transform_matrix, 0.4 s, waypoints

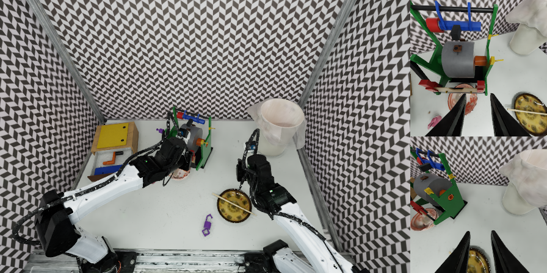R 318 -208 219, 86 12 -50, 14 -99 0, 34. L 353 20 219, 73 -30 -61, -36 -93 3, 41. Camera -103 -68 887, 63 2 -78, 1 -100 -1
right matrix: 0.494 0.142 0.858 0.318 0.069 -0.990 0.124 -0.208 0.867 -0.002 -0.499 0.219; gripper: 0.034
left matrix: 0.581 -0.360 0.730 0.353 -0.203 -0.933 -0.298 0.020 0.788 0.025 -0.615 0.219; gripper: 0.041

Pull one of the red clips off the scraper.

right matrix: 0.492 0.174 0.853 0.318 0.090 -0.985 0.149 -0.207 0.866 0.004 -0.500 0.212; gripper: 0.036
left matrix: 0.580 -0.357 0.732 0.354 -0.220 -0.934 -0.281 0.014 0.784 0.002 -0.620 0.213; gripper: 0.040
